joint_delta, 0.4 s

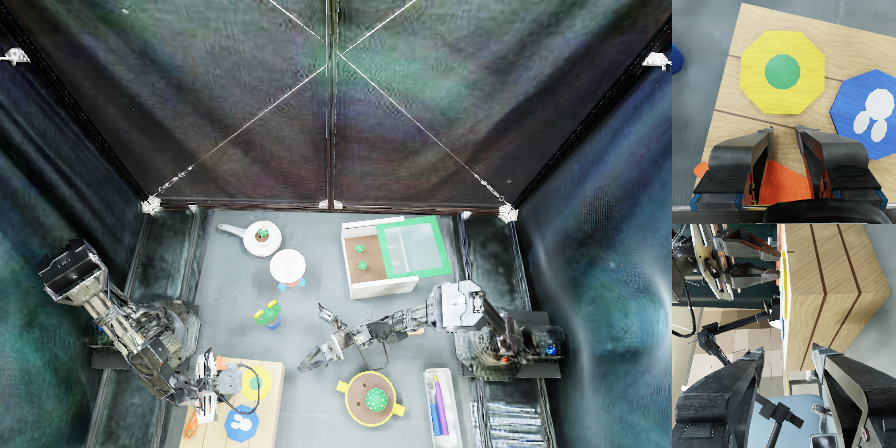R joints -3 31 33 -32 -65 103, -88 62 93, -45 89 -5, 2 -4 -100, 35. L joints -48 -22 50 31 48 -76, -137 237 98, 6 -45 -89, -99 -16 1, 18. Camera -210 -10 1220, 43 -1 -90, 2 -100 2

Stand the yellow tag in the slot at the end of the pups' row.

R500500500500500500501 L543522481494481540499
